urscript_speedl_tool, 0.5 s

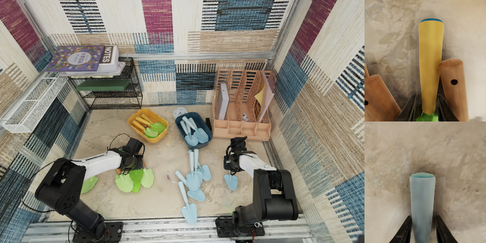R 249 867 409, 3 95 31, 99 0 -11, 32. L -260 868 415, -4 94 33, 99 0 14, 29. Camera 882, -1 77 64, 100 1 0

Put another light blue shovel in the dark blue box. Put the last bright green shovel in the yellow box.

speedl(in_tool([-0.011, 0.002, -0.072, -0.01, -0.12, -0.02]), a=5) # right
rq_move(255) # right
speedl(in_tool([0.000, -0.008, -0.050, 0.06, -0.08, 0.02]), a=5) # left
rq_move(255) # left
